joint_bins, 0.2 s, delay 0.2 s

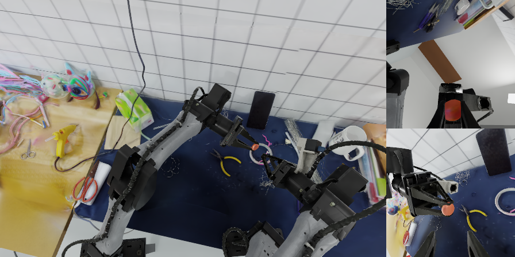R joints -53 47 47 -64 -60 -14, 210 -265 235, 82 35 -45, -3 -76 -65, 40. L joints -43 131 115 -42 74 -87, 265 -234 211, -55 -80 -23, 59 -57 57, 20. Camera 24 -33 819, 46 -4 -89, -8 -100 0

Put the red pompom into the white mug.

128 128 128 128 128 127 110 128 128 128 128 128 128 48
